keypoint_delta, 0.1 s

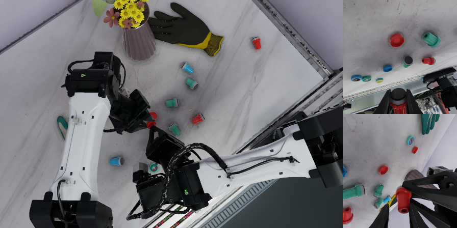R -35 664 70, -36 61 70, -62 -72 31, 30. L -64 676 102, 49 86 -16, 73 -30 62, 24. Camera 773, 0 98 18, 100 0 0

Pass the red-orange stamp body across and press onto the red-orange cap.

R494498506488502492495508491 L500500500492503493508497507
